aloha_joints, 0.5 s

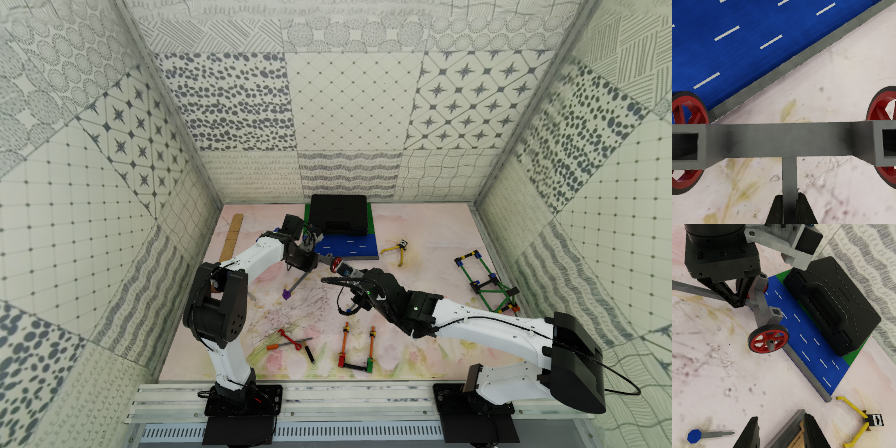R joints 59 79 52 -8 27 -17, 272 -2 199, 75 40 -53, 65 -60 47, 25. L joints -17 104 73 -36 18 9, 381 134 85, 23 -41 -88, -52 -82 24, 8. Camera -99 53 877, 64 0 -77, -1 -100 -1
[-0.302, 1.822, 1.273, -0.634, 0.323, 0.151, 0.09, 1.036, 1.375, 0.907, -0.133, 0.463, -0.292, 0.28]

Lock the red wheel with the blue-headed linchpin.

[-0.286, 1.747, 1.119, -0.539, 0.106, -0.003, 0.00, 0.976, 1.678, 1.249, -0.674, 0.216, -0.887, 0.27]
